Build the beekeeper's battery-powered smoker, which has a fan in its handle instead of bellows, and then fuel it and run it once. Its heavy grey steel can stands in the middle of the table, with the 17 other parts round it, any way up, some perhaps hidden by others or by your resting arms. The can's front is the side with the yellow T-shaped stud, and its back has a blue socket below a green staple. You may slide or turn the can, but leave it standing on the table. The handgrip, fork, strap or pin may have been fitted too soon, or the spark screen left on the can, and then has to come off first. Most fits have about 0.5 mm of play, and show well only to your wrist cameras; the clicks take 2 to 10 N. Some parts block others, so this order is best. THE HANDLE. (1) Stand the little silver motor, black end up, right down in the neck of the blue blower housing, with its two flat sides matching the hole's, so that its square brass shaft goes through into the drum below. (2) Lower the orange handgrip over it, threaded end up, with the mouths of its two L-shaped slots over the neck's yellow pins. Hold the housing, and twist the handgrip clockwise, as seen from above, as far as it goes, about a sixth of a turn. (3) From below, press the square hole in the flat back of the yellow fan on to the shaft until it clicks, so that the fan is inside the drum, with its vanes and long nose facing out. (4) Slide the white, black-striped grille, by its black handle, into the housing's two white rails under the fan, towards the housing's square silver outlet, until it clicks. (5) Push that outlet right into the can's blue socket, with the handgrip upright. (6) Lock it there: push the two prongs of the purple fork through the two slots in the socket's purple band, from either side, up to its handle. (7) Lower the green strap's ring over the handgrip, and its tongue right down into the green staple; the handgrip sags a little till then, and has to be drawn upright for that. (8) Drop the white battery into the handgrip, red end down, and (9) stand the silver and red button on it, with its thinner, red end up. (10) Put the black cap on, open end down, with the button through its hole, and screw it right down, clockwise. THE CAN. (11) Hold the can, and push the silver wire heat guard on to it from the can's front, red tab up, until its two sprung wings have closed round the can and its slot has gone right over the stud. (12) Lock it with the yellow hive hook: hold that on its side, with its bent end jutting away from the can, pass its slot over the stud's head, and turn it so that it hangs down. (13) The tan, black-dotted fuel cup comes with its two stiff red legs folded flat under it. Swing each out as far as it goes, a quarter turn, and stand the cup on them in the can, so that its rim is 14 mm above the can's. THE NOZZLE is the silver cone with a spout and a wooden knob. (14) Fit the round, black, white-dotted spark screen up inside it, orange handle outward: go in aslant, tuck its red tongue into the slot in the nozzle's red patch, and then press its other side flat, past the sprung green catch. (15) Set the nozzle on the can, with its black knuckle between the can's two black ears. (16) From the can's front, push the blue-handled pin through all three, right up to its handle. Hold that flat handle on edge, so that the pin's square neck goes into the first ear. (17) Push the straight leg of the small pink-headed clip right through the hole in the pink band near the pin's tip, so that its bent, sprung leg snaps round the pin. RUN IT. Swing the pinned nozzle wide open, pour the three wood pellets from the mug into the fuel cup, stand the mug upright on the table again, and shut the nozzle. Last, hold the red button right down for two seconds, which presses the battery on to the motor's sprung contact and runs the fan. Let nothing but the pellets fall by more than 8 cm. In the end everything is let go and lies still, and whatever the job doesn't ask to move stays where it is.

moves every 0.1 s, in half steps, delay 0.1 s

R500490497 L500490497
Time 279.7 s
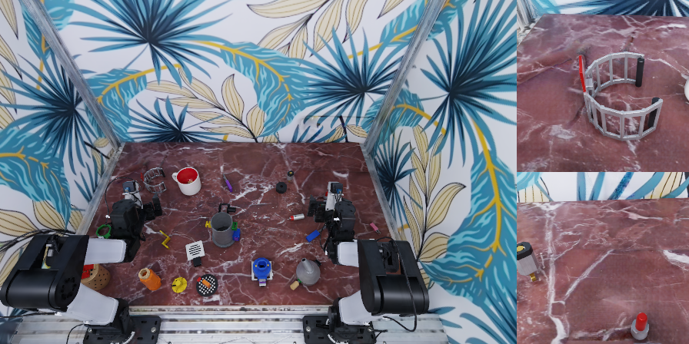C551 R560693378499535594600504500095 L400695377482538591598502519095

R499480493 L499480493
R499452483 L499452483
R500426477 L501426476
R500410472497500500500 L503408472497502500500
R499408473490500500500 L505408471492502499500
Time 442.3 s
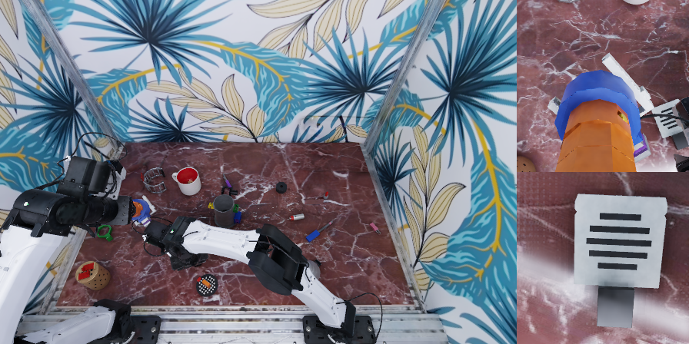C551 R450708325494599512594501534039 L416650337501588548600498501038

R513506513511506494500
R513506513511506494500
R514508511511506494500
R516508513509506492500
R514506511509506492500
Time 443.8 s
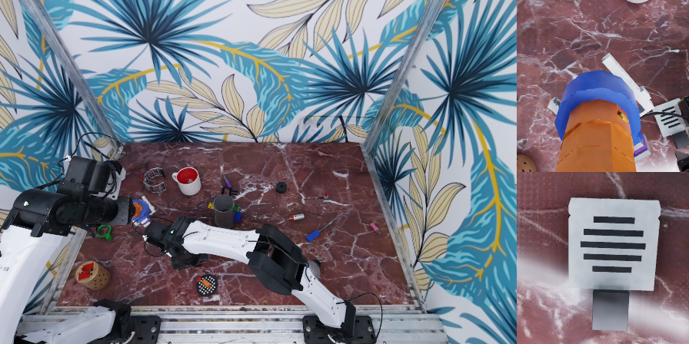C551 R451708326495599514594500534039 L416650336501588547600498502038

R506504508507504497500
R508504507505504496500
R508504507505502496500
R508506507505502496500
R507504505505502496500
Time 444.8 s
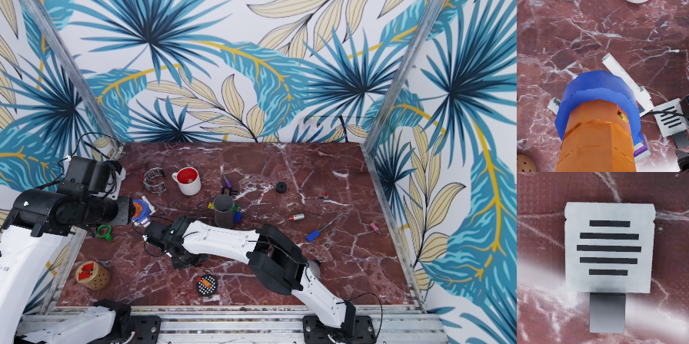C551 R451708326496599515594499533039 L416650336501588547600498502038

R507504505505502496500
R507504505505502496500
R507504505
R505506503
R504506502
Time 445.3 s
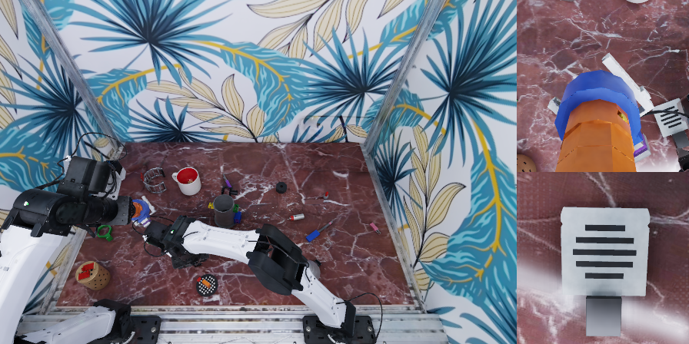C551 R451708327497599517595498532039 L416650336501588547600498502038

R504506499
R503504497
R503504497
R504512499
R506522498
R504530499
R501530502
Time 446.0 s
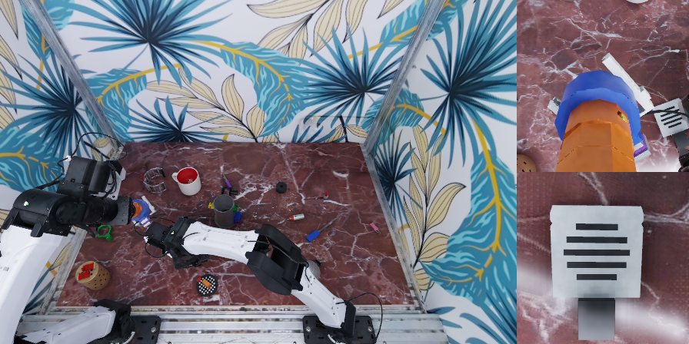C551 R453710327499599517595496532039 L416650336501588547600498502038

R495520504
R494520502
R495520504
R498520504
R498522504
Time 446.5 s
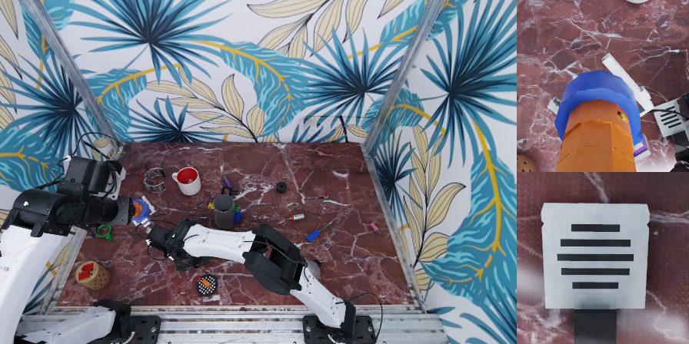C551 R452714327499599517595496532039 L416650336501588547600498502038

R499522506
R498522507
R499518506
R499512506
R500508503
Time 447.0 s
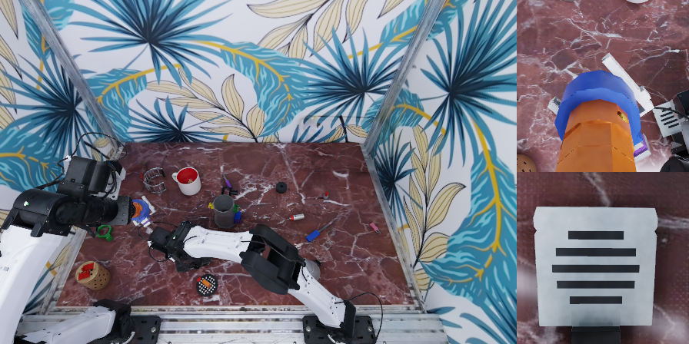C551 R452717327499599517595496531039 L416650336501588547600498502038

R500506503
R501506502
R501506502
R501504502
R503504503
R503504503
R501504502
R501506502
R501504502
R501504502
R501504502
R503510503
R502516506498500501500
R502516506
R502512506
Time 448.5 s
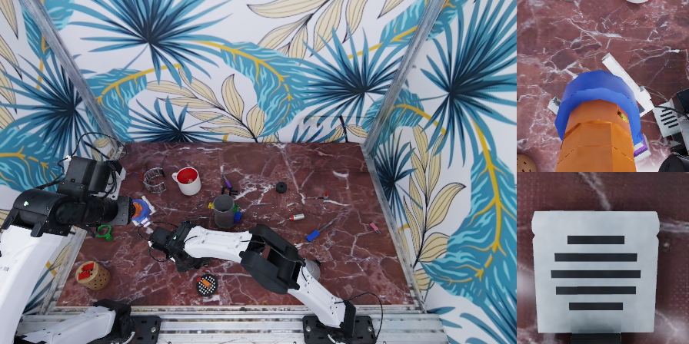C551 R452718328498599517595496531039 L416650336501588547600498502038

R500506503
hold
R499504498
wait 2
R500504497
hold
R500504497
hold
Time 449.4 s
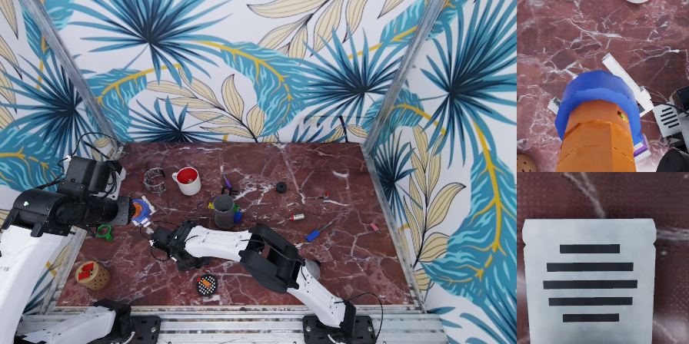C551 R452719328498598517595497530039 L416650336501588547600498502038

R500502497498498501471
R500502497498498501471
R500502497498498501484
R500500497497498500488
R500502497497498500488
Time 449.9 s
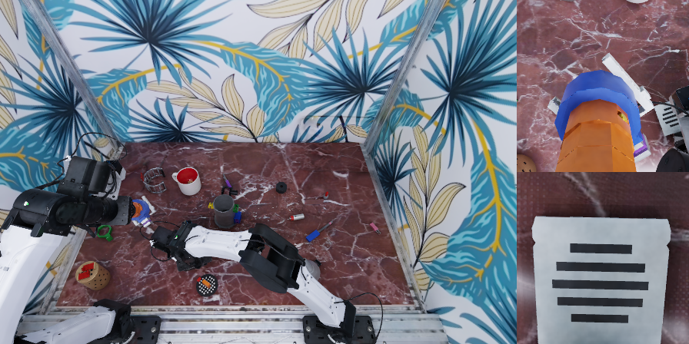C551 R452719328498598517595497530023 L416650336501588547600498502038

R502500499497498500488
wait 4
R499492498
R499484498
R500458497
R502434499500500500490
